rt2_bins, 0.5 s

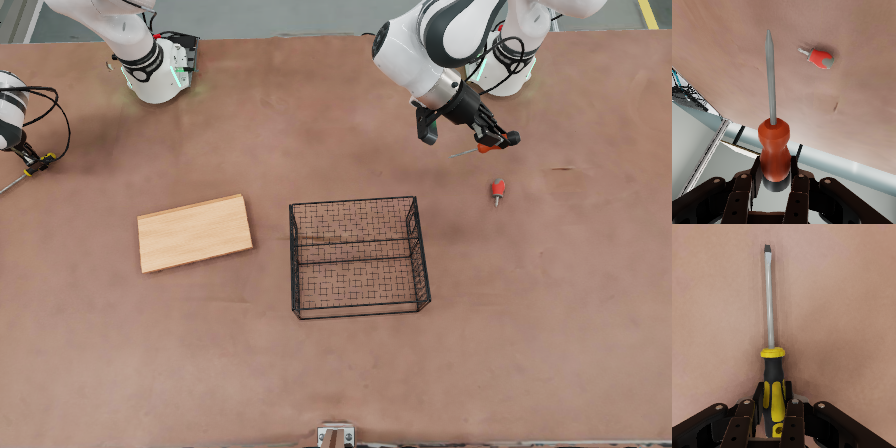R 265 -834 15, 4 -5 -100, -75 -66 0, 24. L 364 388 256, 27 79 -55, -94 9 -34, 31. Camera 858 30 1040, -36 -1 -93, 1 100 -2

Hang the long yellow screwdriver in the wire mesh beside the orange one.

0 128 128 128 128 128 128 255 150 84 141 161 120 93 253
